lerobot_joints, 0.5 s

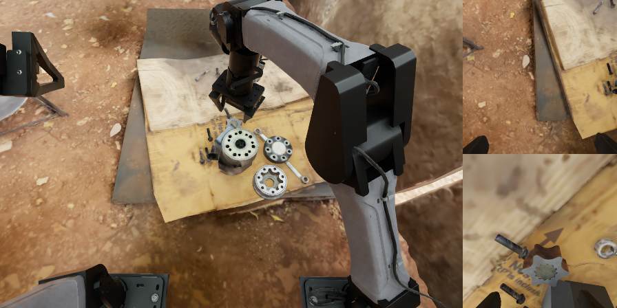R joints 28 136 125 -76 -6 56, 405 2 75, -3 11 -99, -47 -88 -9, 66. L joints 13 76 99 -84 7 11, 274 285 321, 48 0 -88, 1 -100 0, 92. Camera 56 0 547, 44 2 -90, 1 -100 -1
{"right_j1.pos": 28.3, "right_j2.pos": 136.2, "right_j3.pos": 124.6, "right_j4.pos": -76.0, "right_j5.pos": -5.8, "right_j6.pos": 55.9, "right_grip.pos": 72, "left_j1.pos": 12.9, "left_j2.pos": 75.8, "left_j3.pos": 98.6, "left_j4.pos": -83.8, "left_j5.pos": 6.8, "left_j6.pos": 10.9, "left_grip.pos": 100}

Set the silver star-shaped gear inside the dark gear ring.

{"right_j1.pos": 27.4, "right_j2.pos": 137.1, "right_j3.pos": 121.2, "right_j4.pos": -73.3, "right_j5.pos": -8.0, "right_j6.pos": 57.8, "right_grip.pos": 67, "left_j1.pos": 12.9, "left_j2.pos": 75.8, "left_j3.pos": 98.6, "left_j4.pos": -83.8, "left_j5.pos": 6.8, "left_j6.pos": 10.9, "left_grip.pos": 100}
